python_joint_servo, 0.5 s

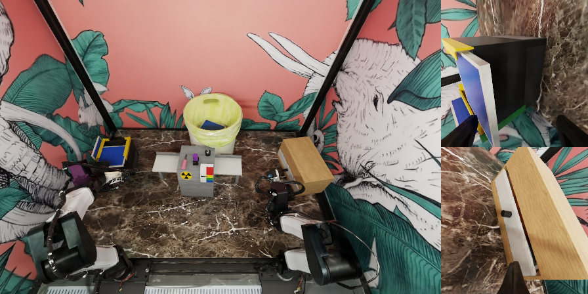R joints 9 76 15 33 35 -28, 323 -356 94, 79 -47 -38, -13 -74 66, 0. L joints 27 79 44 -7 14 104, 360 437 128, 75 9 -66, -65 -7 -76, 86. Camera -122 -35 904, 63 -3 -77, -1 -100 3
right.servo_j([0.153, 1.328, 0.258, 0.572, 0.614, -0.483])
right.gripper.move(0.000)
left.servo_j([0.470, 1.380, 0.762, -0.115, 0.236, 1.813])
left.gripper.move(0.086)

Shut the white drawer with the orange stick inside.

left.servo_j([0.447, 1.484, 0.793, -0.100, 0.213, 1.788])
